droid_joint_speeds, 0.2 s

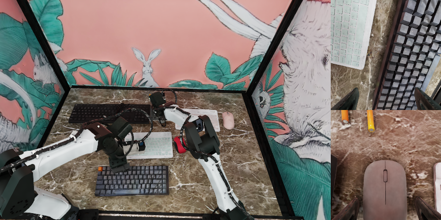R joints 33 144 116 -31 17 24, 533 -27 20, 56 2 -83, 5 -100 2, 80. L joints -41 83 58 -55 6 34, 210 123 107, 6 -19 -98, -95 -32 1, 81. Camera -126 -44 869, 63 0 -77, 3 -100 2

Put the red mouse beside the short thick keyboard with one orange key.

[-0.02, -0.37, -0.09, -0.46, -0.09, -0.07, 0.11, 0.00, 0.00, 0.00, 0.00, 0.00, 0.00, 0.11]
